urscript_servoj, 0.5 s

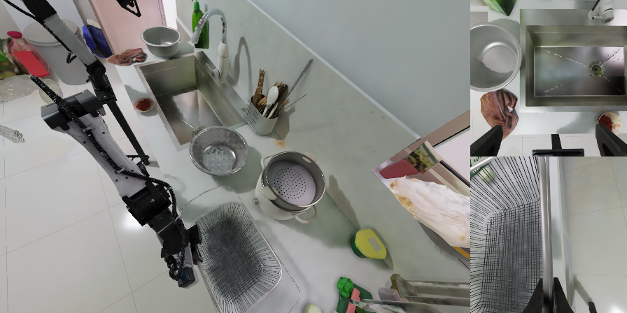R joints -77 74 34 -7 -3 22, 83 -640 328, 20 -66 -73, -96 3 -29, 9. L joints 13 76 98 -85 7 11, 269 349 547, 47 -2 -88, -1 -100 2, 94. Camera 101 -679 953, 35 39 -85, 85 -52 11
servoj([-1.3479, 1.2869, 0.5988, -0.1255, -0.0457, 0.3819]) # right
rq_move(232) # right
servoj([0.2189, 1.3233, 1.7061, -1.4796, 0.1227, 0.1955]) # left
rq_move(0) # left

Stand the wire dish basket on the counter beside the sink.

servoj([-1.3428, 1.3650, 0.5614, -0.0505, -0.1142, 0.4034]) # right
rq_move(255) # right
